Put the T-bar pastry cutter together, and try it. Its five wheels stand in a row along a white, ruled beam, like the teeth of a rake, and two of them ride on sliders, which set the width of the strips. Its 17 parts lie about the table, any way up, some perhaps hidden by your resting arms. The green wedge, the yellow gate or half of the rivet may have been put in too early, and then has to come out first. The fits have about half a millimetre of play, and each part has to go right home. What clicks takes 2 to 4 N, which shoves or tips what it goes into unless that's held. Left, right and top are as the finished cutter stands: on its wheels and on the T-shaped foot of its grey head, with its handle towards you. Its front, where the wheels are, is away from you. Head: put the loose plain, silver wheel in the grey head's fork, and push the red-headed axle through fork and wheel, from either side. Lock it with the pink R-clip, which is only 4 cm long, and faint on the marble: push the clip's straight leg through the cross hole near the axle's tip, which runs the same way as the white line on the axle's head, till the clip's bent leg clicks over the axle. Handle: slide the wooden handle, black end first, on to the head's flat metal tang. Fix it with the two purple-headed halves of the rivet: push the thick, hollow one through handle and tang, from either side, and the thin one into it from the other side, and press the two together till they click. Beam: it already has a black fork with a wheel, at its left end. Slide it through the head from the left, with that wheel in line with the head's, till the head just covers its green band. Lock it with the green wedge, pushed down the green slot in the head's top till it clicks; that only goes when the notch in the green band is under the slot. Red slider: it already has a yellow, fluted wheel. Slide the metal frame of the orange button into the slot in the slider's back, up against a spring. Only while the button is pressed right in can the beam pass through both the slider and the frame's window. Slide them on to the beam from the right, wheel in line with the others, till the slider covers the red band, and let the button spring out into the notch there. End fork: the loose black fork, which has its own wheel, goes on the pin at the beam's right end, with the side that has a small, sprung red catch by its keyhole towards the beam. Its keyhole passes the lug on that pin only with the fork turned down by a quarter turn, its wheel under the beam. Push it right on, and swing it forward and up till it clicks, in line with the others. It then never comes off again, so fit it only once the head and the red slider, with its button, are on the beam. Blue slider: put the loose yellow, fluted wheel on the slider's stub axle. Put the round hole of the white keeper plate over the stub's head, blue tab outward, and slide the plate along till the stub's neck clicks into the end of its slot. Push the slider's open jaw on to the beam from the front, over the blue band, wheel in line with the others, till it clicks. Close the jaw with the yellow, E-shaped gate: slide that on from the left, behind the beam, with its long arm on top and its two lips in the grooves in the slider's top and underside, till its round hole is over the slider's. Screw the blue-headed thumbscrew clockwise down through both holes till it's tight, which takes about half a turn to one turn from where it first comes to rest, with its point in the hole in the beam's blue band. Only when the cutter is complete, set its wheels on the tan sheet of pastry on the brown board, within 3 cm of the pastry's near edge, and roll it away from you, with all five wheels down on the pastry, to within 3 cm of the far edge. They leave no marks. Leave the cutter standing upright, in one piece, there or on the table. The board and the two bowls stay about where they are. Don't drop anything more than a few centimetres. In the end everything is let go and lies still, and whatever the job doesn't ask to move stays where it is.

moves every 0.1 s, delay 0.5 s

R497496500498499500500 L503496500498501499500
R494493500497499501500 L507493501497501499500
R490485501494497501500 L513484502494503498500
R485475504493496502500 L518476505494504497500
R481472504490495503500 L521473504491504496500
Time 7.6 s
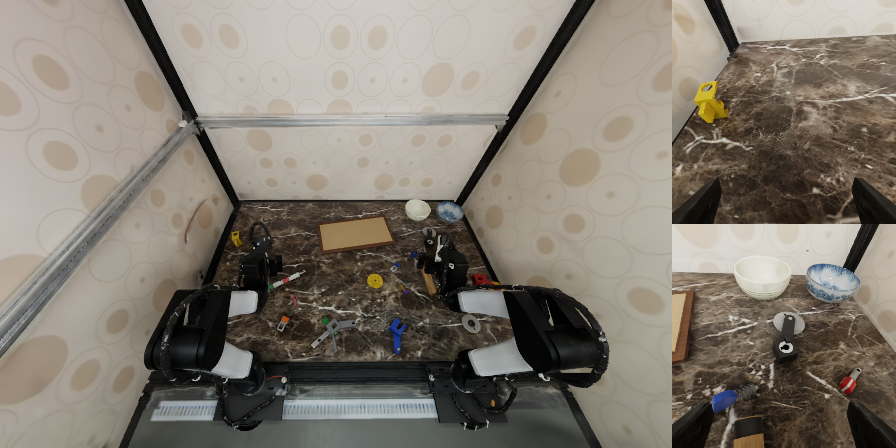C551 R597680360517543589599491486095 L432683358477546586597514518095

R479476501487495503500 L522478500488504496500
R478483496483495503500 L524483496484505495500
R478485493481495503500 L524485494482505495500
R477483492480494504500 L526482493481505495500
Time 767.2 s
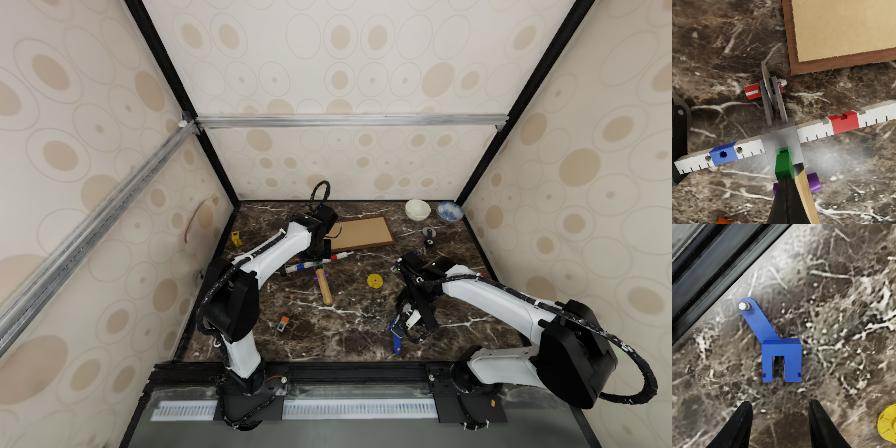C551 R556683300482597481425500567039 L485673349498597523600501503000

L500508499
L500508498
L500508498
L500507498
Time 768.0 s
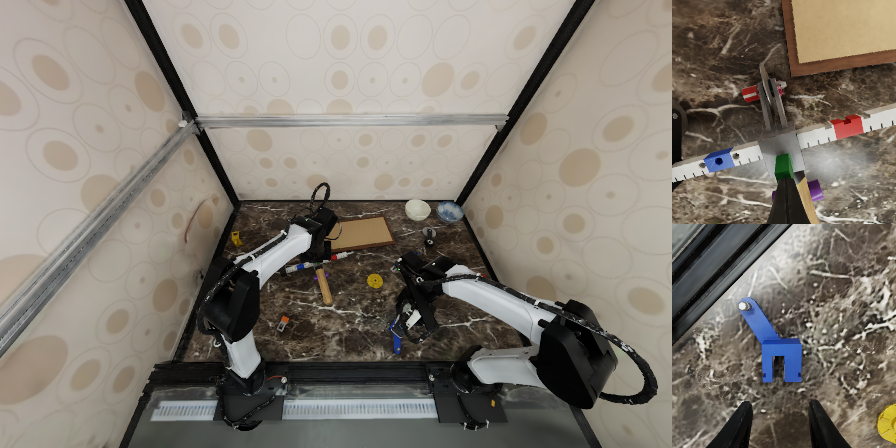C551 R556683300482597481425500567039 L485675349498597525600501503000

L499507497
L499507498
L500507498
L500507497
L500507498
L499507497
L500507498
L500507498
L500507497
L500507498
L500502498
L500497497
L500491498
L499486498
L500481498
L500476499
L500475499
L500475498
L499481497
L499486496
L499490496
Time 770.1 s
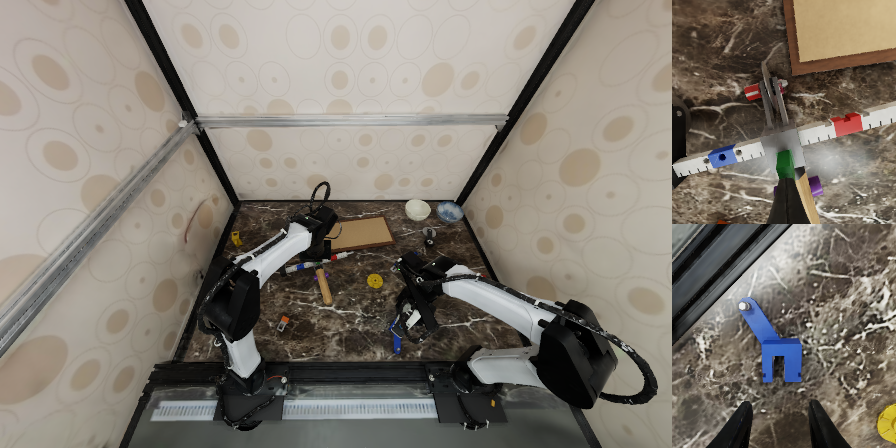C551 R556683300482597481425499567039 L484672349498597523600502503000

L500491498
L501491499
L501490499
L501490499
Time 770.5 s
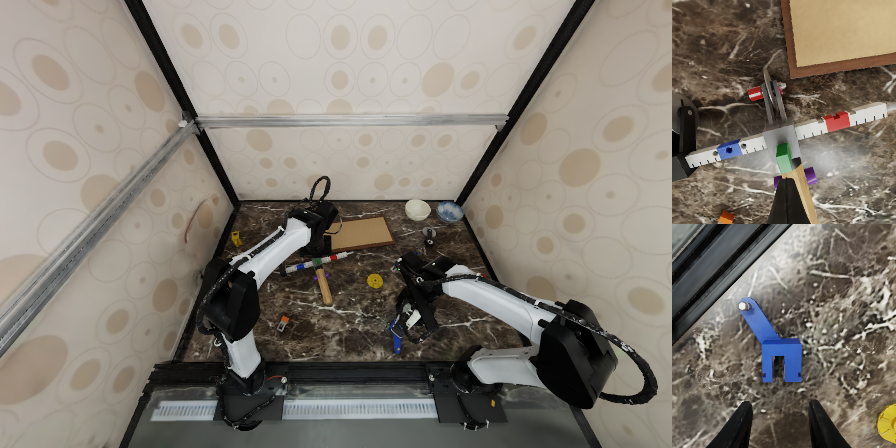C551 R556683300482597481425499567039 L485668350498597524600502503000

L501490499
L501490500
L501490500
L501491500
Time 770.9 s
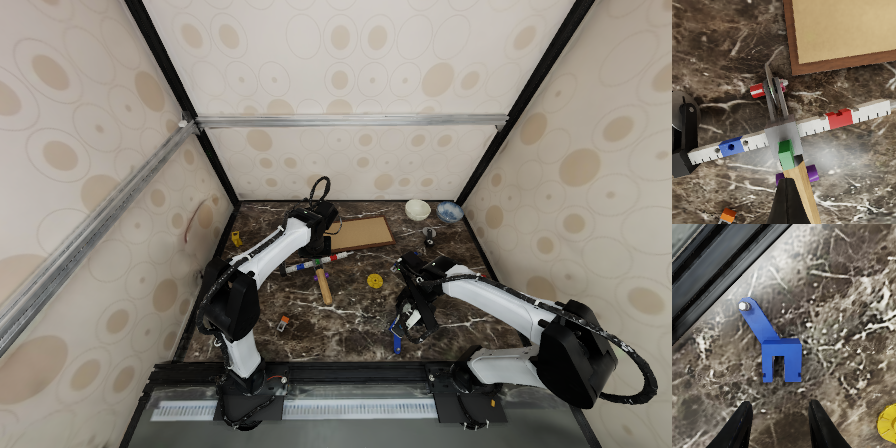C551 R556683300482597481425499567039 L484668349497597523600502503000

L501493499
L501493499
L501494500
L501494500
L501494500
L501494500
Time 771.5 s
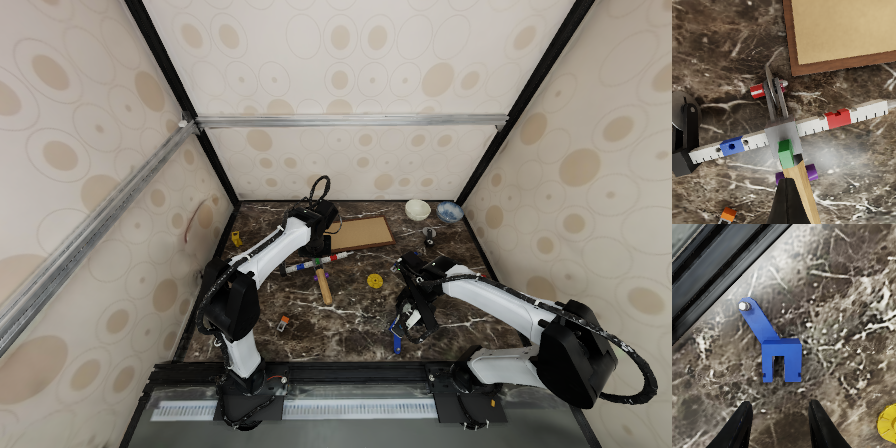C551 R556683300482597481425499567039 L484667349497597523600502503000

L501495500
L501495500
L501495500
L501495500
L501495500
L501496500
L501496500
L501496500
L501496500
L501497500
L501497500
L501497500
L501497499
L501497500
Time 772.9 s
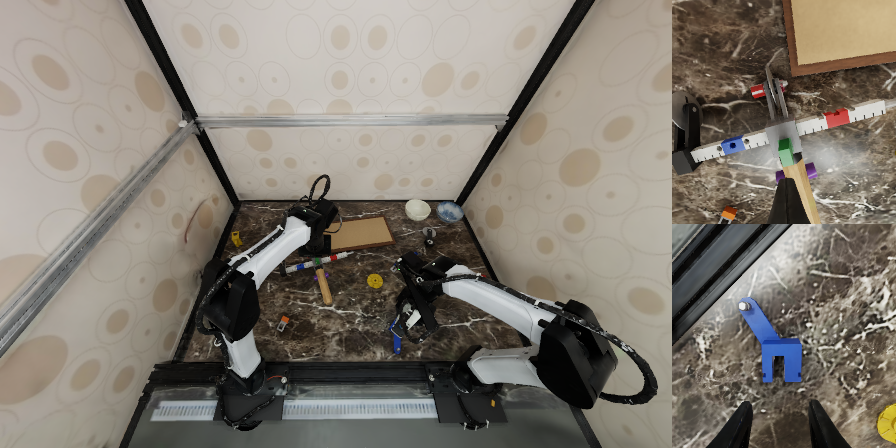C551 R556683300482597481425499567039 L484666349497597523600502503000

L501498499
L501498499
L501498499
L501498499
L501498499
L501498499
R499500501500503498524 L500494500
R497499501500507496524 L499491500
R495498503500514492512 L498487496
R494497504500519488500 L496485491
R494497504500522486500 L497488491
R496499504499524484500 L498489493
R498500503499526483500 L500493496
R499500503499526483500 L501495497
